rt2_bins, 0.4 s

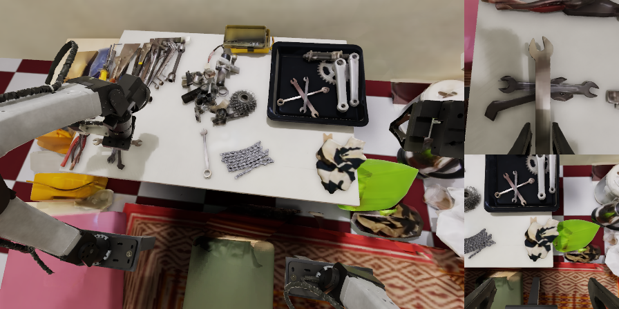R 274 -347 308, 47 1 -88, 0 -100 -1, 93. L 303 313 45, -5 46 -88, 100 7 -1, 23. Camera 102 -84 618, 32 9 -94, 12 -99 -6

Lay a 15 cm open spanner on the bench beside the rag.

0 128 128 128 128 128 128 0 124 46 128 127 128 48 255
